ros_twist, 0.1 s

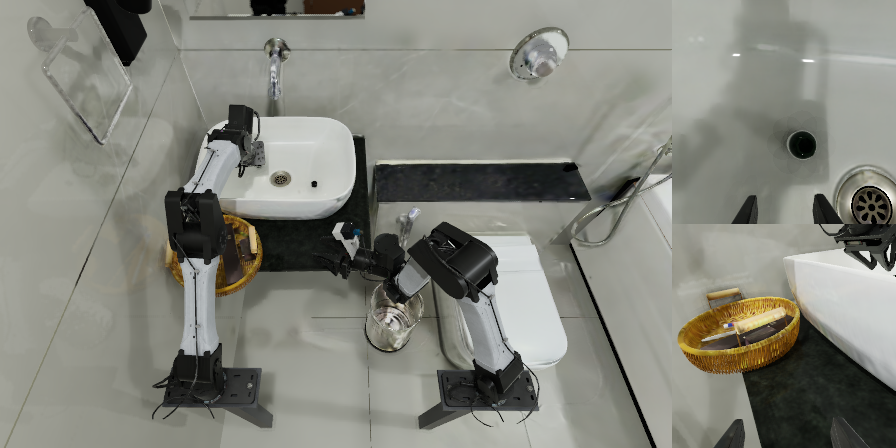R 322 72 84, 33 94 -8, 93 -34 -12, 52. L 610 290 114, 57 10 -81, 12 -99 -3, 34. Camera -151 20 905, 56 1 -83, 1 -100 -1

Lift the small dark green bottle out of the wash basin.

right_twist: {linear: {x: 0.000, y: 0.000, z: 0.000}, angular: {x: 0.00, y: 0.00, z: 0.00}}
right_gripper: {position: 0.052}
left_twist: {linear: {x: -0.004, y: 0.003, z: 0.003}, angular: {x: 0.00, y: 0.00, z: 0.00}}
left_gripper: {position: 0.034}
